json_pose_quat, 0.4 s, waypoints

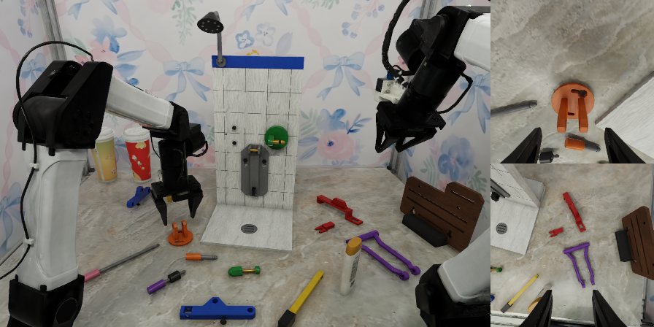R 251 -288 274, 46 6 -88, 11 -99 -1, 39. L 324 163 66, 0 0 -100, 45 -89 0, 62. Camera -317 18 484, 92 -2 -40, -2 -100 1
{"right": {"position": [0.251, -0.288, 0.274], "rotation": [0.016, -0.969, -0.052, -0.240], "gripper": 0.039}, "left": {"position": [0.324, 0.163, 0.066], "rotation": [0.000, -0.973, -0.232, 0.000], "gripper": 0.062}}

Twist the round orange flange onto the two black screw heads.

{"right": {"position": [0.251, -0.287, 0.274], "gripper": 0.040}, "left": {"position": [0.321, 0.163, 0.043], "rotation": [-0.004, -0.974, -0.228, -0.002]}}
